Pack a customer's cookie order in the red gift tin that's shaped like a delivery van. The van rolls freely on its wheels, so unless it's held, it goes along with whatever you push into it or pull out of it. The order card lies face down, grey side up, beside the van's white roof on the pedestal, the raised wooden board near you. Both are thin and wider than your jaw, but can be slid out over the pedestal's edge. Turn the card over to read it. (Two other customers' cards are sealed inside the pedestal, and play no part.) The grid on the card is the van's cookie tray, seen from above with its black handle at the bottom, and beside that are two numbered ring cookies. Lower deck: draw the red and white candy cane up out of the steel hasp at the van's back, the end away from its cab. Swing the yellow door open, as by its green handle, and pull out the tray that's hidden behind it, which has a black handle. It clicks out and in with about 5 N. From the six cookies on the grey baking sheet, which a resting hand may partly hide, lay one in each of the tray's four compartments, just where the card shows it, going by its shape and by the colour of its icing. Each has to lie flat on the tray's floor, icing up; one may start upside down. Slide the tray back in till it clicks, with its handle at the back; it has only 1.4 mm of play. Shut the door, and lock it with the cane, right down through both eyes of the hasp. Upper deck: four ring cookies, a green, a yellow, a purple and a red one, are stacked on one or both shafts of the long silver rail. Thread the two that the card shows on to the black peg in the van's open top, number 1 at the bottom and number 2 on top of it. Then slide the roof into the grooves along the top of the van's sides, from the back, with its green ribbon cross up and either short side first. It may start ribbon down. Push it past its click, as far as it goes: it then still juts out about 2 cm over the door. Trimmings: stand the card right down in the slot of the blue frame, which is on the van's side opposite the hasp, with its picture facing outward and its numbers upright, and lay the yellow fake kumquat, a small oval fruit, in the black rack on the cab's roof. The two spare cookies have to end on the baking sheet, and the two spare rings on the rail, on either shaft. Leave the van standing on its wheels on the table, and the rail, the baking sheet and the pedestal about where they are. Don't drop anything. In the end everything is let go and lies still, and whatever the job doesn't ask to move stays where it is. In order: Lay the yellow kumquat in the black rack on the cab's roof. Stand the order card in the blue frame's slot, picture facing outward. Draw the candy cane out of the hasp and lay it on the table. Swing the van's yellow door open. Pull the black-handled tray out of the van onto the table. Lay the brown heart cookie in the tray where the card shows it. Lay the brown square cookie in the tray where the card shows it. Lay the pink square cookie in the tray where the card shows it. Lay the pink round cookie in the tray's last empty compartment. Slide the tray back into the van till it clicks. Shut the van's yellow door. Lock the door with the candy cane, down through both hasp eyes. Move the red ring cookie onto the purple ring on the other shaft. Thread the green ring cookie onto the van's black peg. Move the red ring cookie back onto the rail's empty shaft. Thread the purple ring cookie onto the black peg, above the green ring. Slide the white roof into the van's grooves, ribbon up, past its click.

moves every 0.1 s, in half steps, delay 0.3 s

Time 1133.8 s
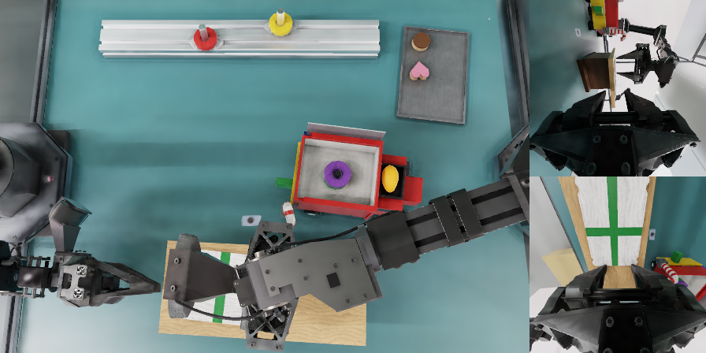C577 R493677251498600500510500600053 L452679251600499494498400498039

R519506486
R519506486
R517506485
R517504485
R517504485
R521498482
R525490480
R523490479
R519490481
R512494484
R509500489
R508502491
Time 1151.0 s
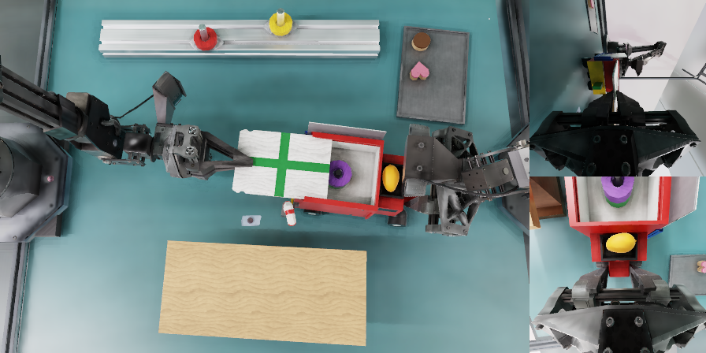C577 R548694288460591506515500599040 L487677296599501489501400498002

L525498497
L524498496499500497499
L525498494
L525498494
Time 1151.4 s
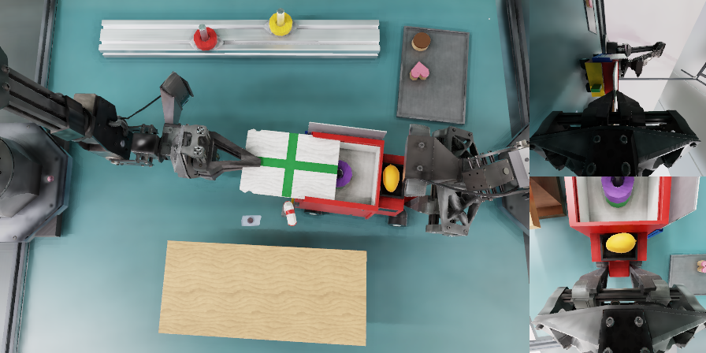C577 R548694288460591506515500599040 L490677296599501489500400498002

L525498497
L525500494
L525500494
L525500494
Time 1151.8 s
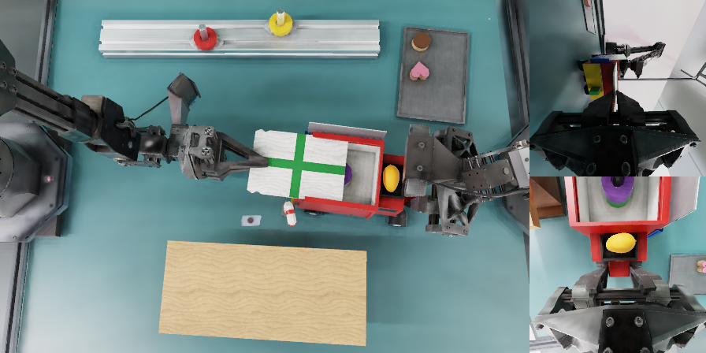C577 R548694288460591506515500599040 L493677296599500489499400498002

L524500496
L524500496
L523500493
L525500494500500500499
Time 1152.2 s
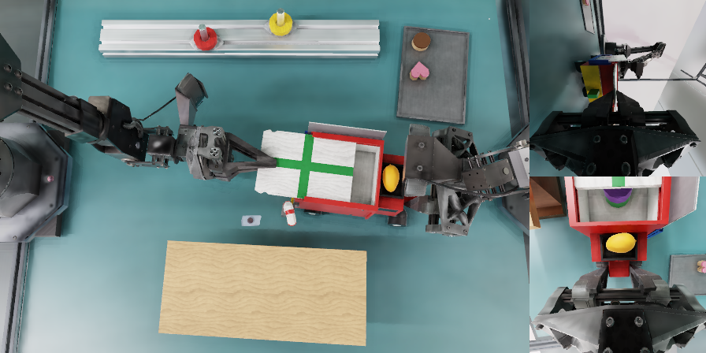C577 R547694288459591506515500599040 L496676295599499489499400498002

L522500495
L522500495
L524500496
L524502496
